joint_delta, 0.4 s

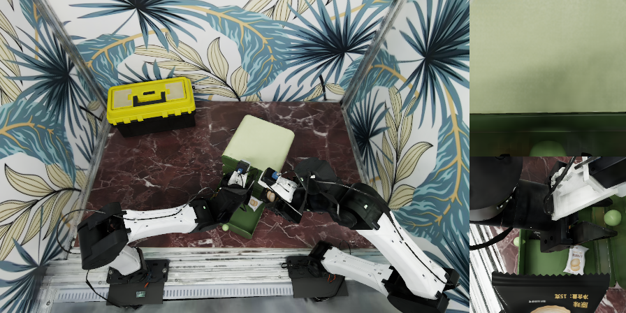R joints 45 53 76 -72 -10 -14, 139 -128 300, 30 58 -75, 89 -46 0, 42. L joints -67 91 53 13 -38 -15, 267 -62 187, 83 -42 -36, -45 -89 -1, 44. Camera -111 -10 962, 50 -2 -86, -3 -100 1

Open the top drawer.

R498507508499494495497 L500500503500502500499
